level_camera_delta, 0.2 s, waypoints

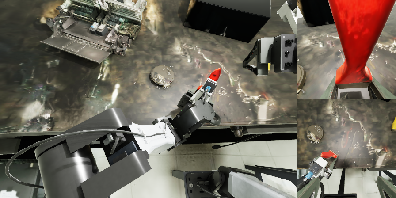R 282 269 216, -1 89 45, 100 -1 4, 92. L 209 482 239, 54 32 78, 82 -1 -57, 47. Camera 568, 3 91 41, 100 -3 0

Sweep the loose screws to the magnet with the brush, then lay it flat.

R500500500500500500501 L545493463507559496454
